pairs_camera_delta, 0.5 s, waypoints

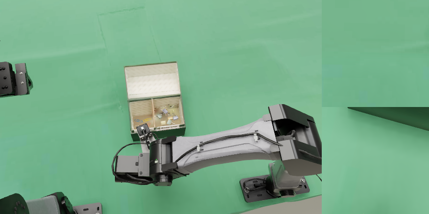R -19 164 731, -10 12 99, 93 -35 14, 27. L -356 -47 580, -7 5 100, 98 -16 8, 92. Camera 799, 0 -48 -88

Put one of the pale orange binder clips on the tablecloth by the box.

R: position x=-4 y=+29 z=+44 rotation rx=+0.0 ry=+2.0 rz=+0.4 grip=-4 | L: position x=+0 y=+0 z=+0
